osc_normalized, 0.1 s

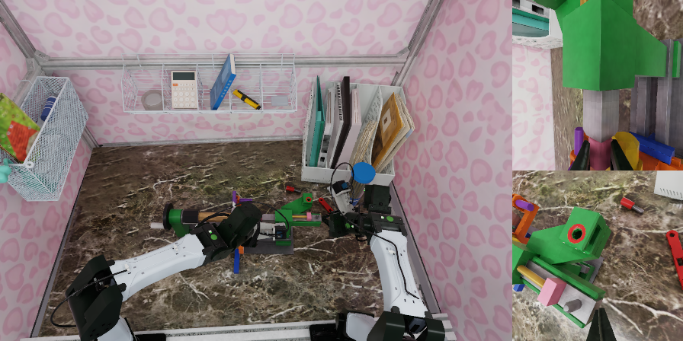R 292 -270 166, 48 48 -73, 35 -87 -35, 0. L 306 -72 161, 61 -43 -66, -72 5 -69, 17. Camera -88 -45 979, 57 -3 -82, -5 -100 0

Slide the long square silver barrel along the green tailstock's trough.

[0.000, 0.000, 0.000, 0.000, 0.000, 0.000, 1.00, 0.000, 0.000, 0.000, 0.000, 0.000, 0.000, 0.36]
